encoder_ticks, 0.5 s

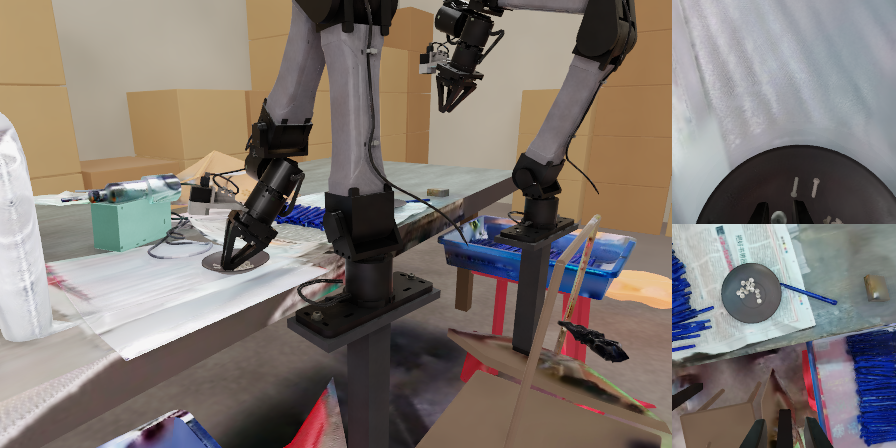R joints -3 67 81 -79 0 -1, 245 -257 261, 41 -1 -91, -2 -100 0, 24. L joints -8 93 40 -31 -35 -76, 263 317 18, 17 57 -81, 94 -34 -4, 16. Camera -369 628 267, 73 -63 -27, -66 -75 -2
2019,2814,2971,1149,2051,2033,24,1954,3102,2503,1699,1647,1185,16

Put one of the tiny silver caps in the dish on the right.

2019,2814,2970,1149,2051,2033,25,1952,3097,2497,1696,1649,1184,1
